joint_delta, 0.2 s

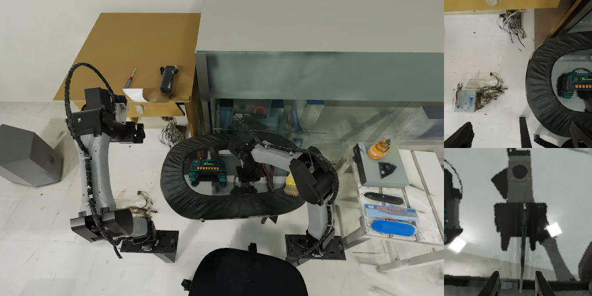R joints 44 113 77 -56 -1 32, 249 -67 27, -4 -2 -100, 21 -98 1, 34. L joints 13 77 99 -84 6 10, 274 353 312, 47 0 -88, 1 -100 1, 93. Camera -191 14 977, 54 3 -84, 4 -100 -2

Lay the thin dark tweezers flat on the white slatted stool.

R492498480524501506501
